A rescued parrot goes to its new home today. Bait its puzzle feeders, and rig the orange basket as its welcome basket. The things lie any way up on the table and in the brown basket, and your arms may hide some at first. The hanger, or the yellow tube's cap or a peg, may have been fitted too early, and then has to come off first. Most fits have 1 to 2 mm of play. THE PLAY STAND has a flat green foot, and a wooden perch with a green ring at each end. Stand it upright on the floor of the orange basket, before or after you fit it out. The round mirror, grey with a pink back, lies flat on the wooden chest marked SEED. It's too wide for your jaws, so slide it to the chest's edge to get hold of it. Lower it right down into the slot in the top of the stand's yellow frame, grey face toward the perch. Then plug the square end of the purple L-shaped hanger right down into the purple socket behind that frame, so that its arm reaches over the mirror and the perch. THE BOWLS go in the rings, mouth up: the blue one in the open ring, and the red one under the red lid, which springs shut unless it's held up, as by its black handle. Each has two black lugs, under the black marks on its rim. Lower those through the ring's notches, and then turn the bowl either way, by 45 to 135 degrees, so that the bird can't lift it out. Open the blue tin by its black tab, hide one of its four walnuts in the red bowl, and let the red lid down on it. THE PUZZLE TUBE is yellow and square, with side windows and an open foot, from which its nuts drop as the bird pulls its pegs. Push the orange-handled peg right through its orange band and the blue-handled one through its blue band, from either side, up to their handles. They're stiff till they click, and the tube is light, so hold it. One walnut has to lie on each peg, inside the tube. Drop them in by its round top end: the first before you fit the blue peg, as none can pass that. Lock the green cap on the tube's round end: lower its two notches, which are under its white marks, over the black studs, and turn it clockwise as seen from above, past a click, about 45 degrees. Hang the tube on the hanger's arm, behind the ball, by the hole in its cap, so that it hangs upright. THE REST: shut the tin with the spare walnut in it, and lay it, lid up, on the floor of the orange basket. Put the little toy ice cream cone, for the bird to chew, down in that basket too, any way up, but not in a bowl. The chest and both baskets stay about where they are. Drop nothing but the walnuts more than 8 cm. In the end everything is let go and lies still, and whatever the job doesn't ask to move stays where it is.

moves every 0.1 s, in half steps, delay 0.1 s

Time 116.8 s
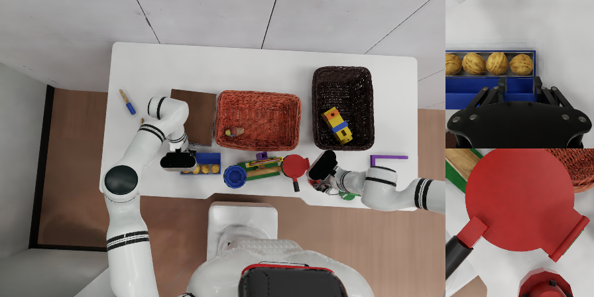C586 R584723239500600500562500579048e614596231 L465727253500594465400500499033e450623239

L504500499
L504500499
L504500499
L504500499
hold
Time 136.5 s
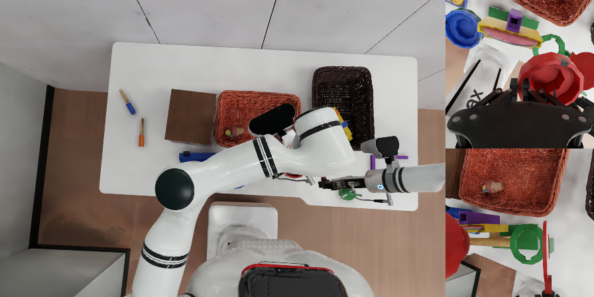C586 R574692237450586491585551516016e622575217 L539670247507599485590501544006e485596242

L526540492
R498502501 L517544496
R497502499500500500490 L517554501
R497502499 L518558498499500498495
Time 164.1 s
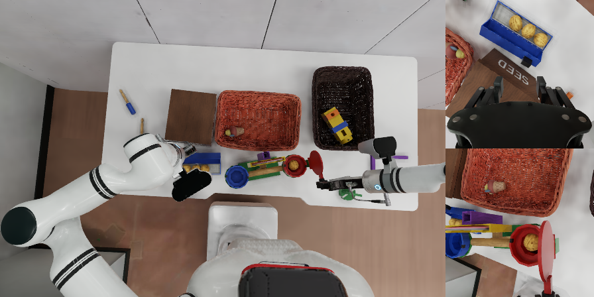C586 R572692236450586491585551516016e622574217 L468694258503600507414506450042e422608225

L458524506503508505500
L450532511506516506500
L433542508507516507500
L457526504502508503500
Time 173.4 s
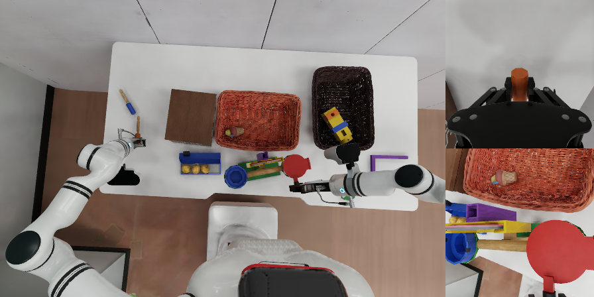C586 R557702233450586490585551516031e617582226 L421728273494597525400493501017e413621209

R539452508501502497500
R558470512503504493500
R568490513503504491500
R553500508502504492500
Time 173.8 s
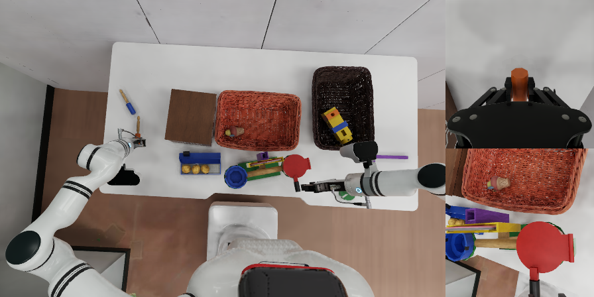C586 R564696234452587491586549515031e619576221 L421728273494597525400493501017e413621209

R549510509501504490500
R559522507500504488500
R569526507501504487500
R570526505501504487500
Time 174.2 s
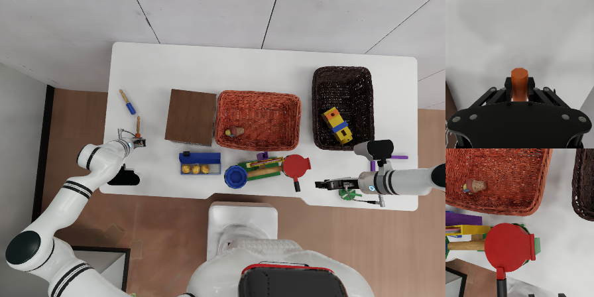C586 R577699236459591493590542512031e621576219 L421728273494597525400493501017e413621209

R569526507500506486500
R570528509502506484500
R542518506502502492500
R543518503500502493500
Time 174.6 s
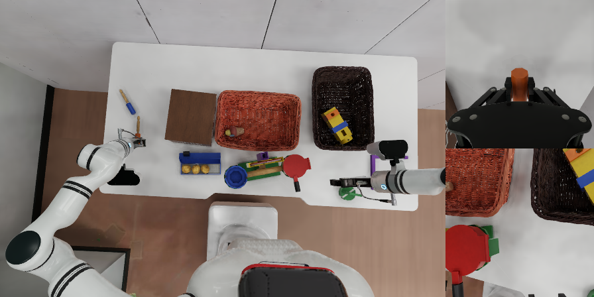C586 R591704238467594495594533509031e622577219 L421728273494597525400493501017e413621209

R555522504500504488500
R570528505500504486500
R541518504502502492500
R543518503502502492500
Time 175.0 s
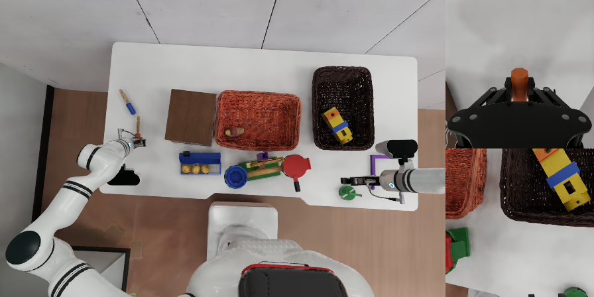C586 R601708239474597497596526507031e624579219 L421728273494597525400493501017e413621209

R557522503500504488500
R574526507500506486500
R570526505500504486500
R570526502500504486500
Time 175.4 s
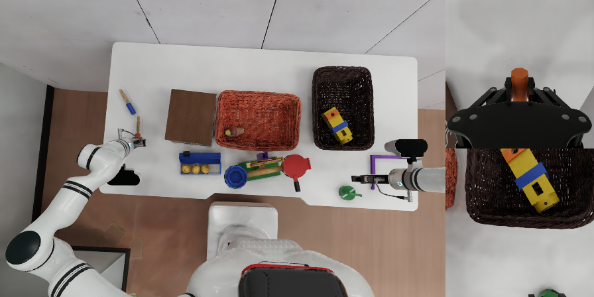C586 R613712240482598498598518504031e625582219 L421728273494597525400493501017e413621209

R570526505501504487500
R542516502502504492500
R542518502501504490500
R548520504501502490500
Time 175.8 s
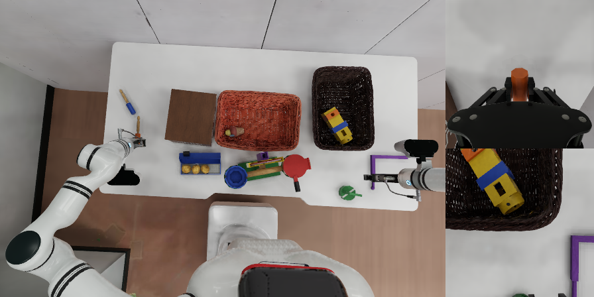C586 R625716241490599499599510501031e626585219 L421728273494597525400493501017e413621209

R555522504501502490500
R540518500500502493500
R528518499498502494500
R522518500
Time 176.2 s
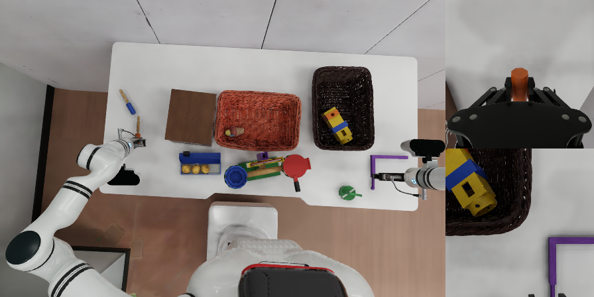C586 R634719242496600500600504499031e627589220 L421728273494597525400493501017e413621209

R517518501499500496500
R513516498
R510512501
R510510501501502497500
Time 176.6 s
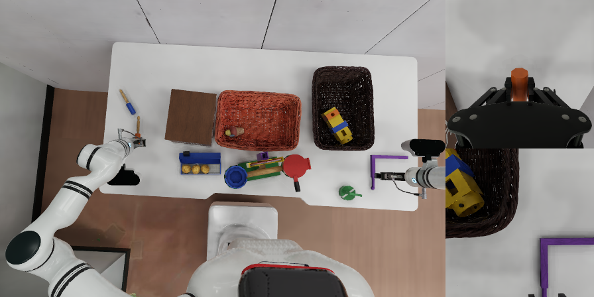C586 R638722242498600500600502498031e627592221 L421728273494597525400493501017e413621209

R509512499
R510512501
R507508500
R501504497
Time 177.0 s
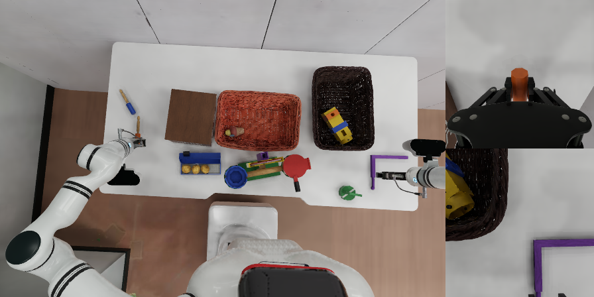C586 R640724242500600500600500497031e628593221 L421728273494597525400493501017e413621209

hold
hold
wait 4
R498524501
R497544502501500497500
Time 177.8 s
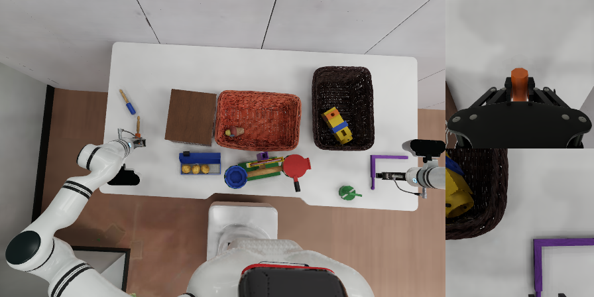C586 R640725242499600500600501497031e628595221 L421728273494597525400493501017e413621209

R496548498
R498538497
R502530499
R501526497
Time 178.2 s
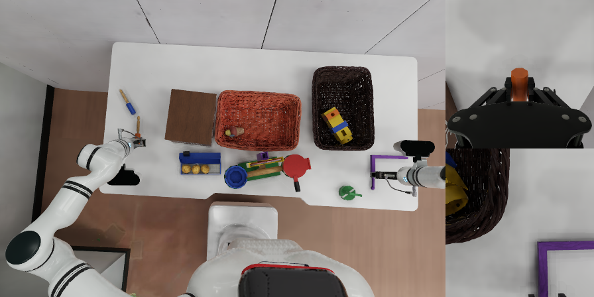C586 R640733242500600500600500497031e627601222 L421728273494597525400493501017e413621209

R502518499
R502514499
R500514500
R499516498
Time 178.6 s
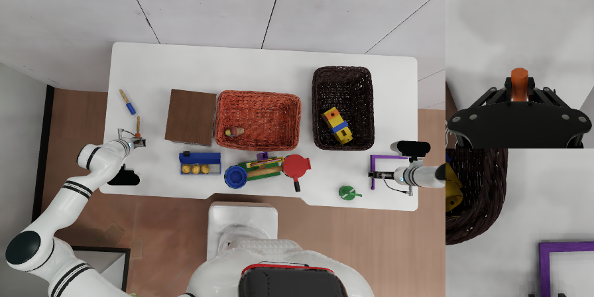C586 R640736242500600500600500497031e627605222 L421728273494597525400493501017e413621209

R500516500
R503514501
R502508499
R501504497
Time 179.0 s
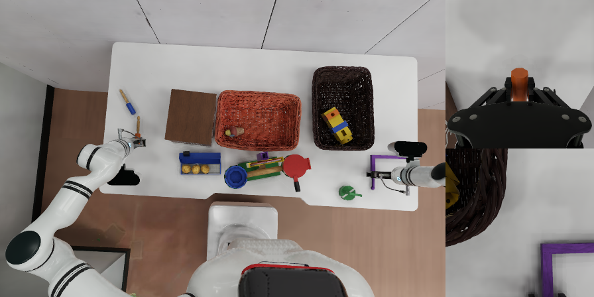C586 R640739242501600500600500497031e627608222 L421728273494597525400493501017e413621209

hold
hold
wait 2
R500500500500498500469
R500500500500500500469
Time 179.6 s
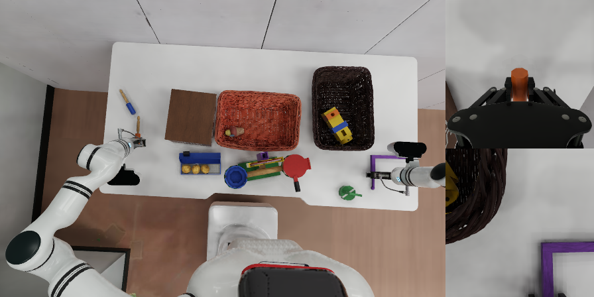C586 R640739242500600500600500497026e627608222 L421728273494597525400493501017e413621209

R500500500500500500480
R500500500500500500490
R500500500500500500490
R500500500500500500490
R500488500
R500478500
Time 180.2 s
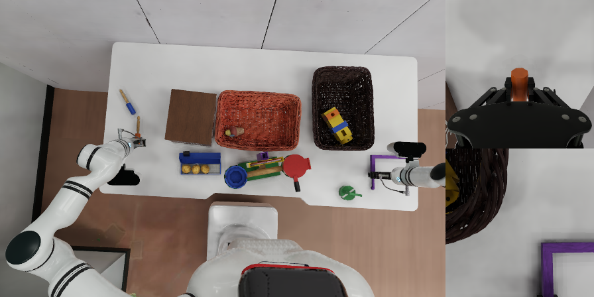C586 R640739242500600500600500497011e627608222 L421728273494597525400493501017e413621209

R502454503501500502490
R499436503499500503490
R483422497498496511490
R467416493496494519490
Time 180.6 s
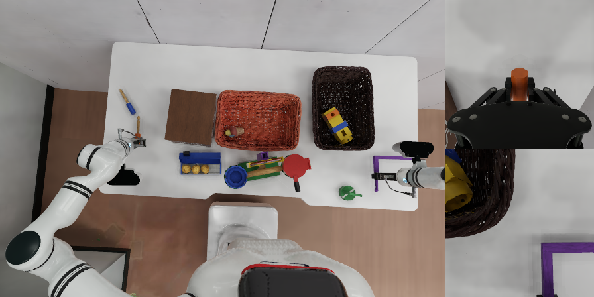C586 R638730241497600499600503499011e629600221 L421728273494597525400493501017e413621209

R455410489494494528490
R446408487495494532490
R443406489497498533490
R441404491497500533490
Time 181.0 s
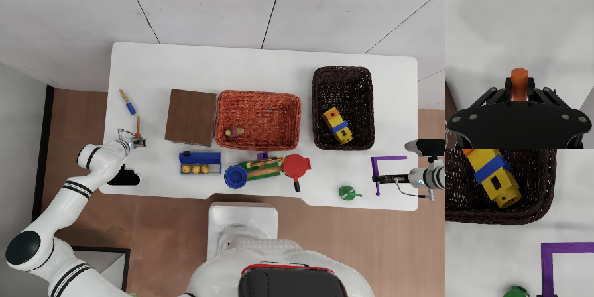C586 R626713239477597494597523504011e632590214 L421728273494597525400493501017e413621209

R439404494499500532490
R438404497499500532490
R438404500501500531490
R437406503501502531490
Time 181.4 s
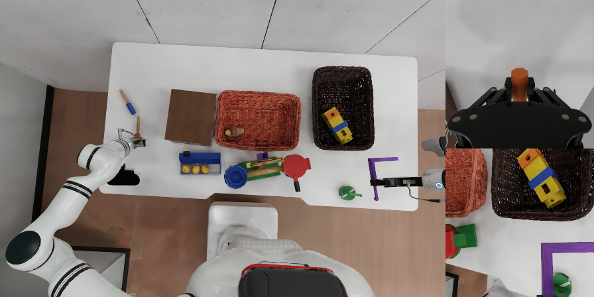C586 R615696237458591493591542504011e634584209 L421728273494597525400493501017e413621209

R436406504501502531490
R432406506502502532490
R431408507504502531490
R431410507502502529490
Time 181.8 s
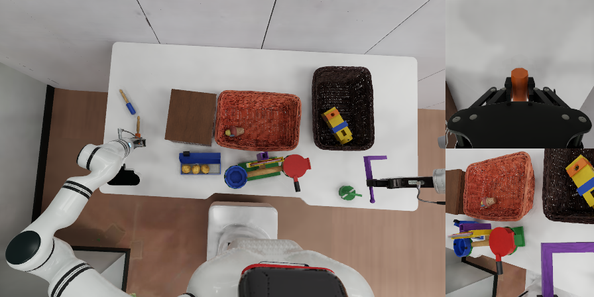C586 R601678238439579493579561504011e635580205 L421728273494597525400493501017e413621209

R428412507502502532490
R423414507501502535490
R419420508499502534490
R416424507499500534490
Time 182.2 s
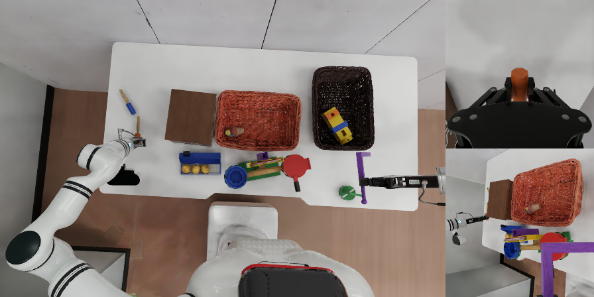C586 R586660240423563495563578504011e636578202 L421728273494597525400493501017e413621209

R422440505501498531490
R430456503500498529490
R436464504498498525490
R433472503498498525490
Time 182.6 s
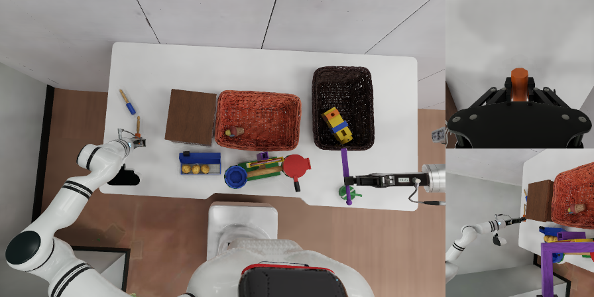C586 R568647241410543495543590504011e636581204 L421728273494597525400493501017e413621209

R427478502499496527490
R433484500498496525490
R432498499495496525490
R430508498495494525490
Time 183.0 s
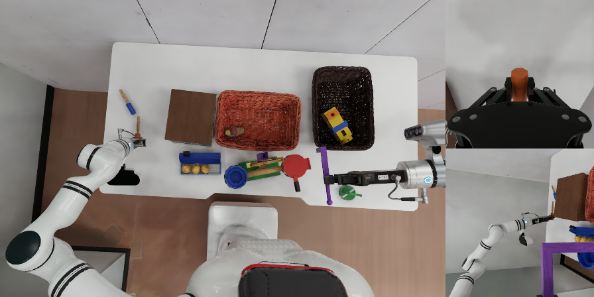C586 R555643242404526492526597504011e635587209 L421728273494597525400493501017e413621209

R430512495495492525490
R436522497495492522490
R445530496495492518490
R455528496495492515490
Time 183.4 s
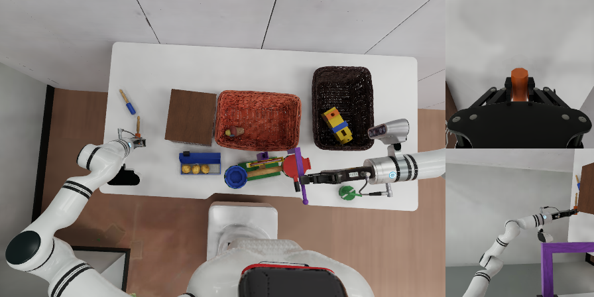C586 R543645242402512487512599503011e634598215 L421728273494597525400493501017e413621209

R462520496497494514490
R478510495498496508490
R487512494
R491516497498498504490
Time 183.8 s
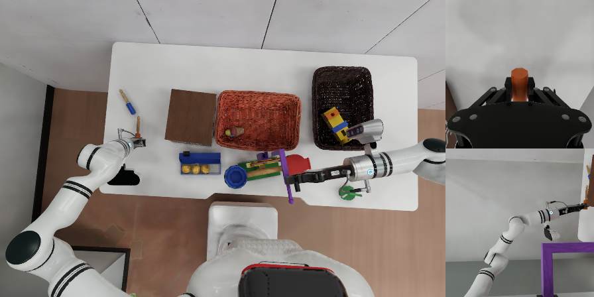C586 R536650241401504483504600501011e629609220 L421728273494597525400493501017e413621209

R490520499
R492514498
R493512497499498503490
R493512497
